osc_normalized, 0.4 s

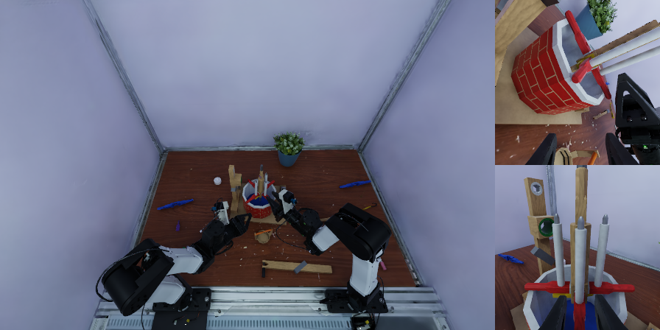R 340 -26 151, 74 67 6, 67 -74 0, 30. L 267 81 112, 73 -63 -28, -15 -54 83, 50. Camera -104 50 895, 64 3 -77, 1 -100 -3

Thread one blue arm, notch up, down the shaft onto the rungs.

[-0.001, 0.000, 0.002, 0.000, 0.000, 0.000, 0.32, 0.000, 0.000, 0.000, 0.000, 0.000, 0.000, -0.07]
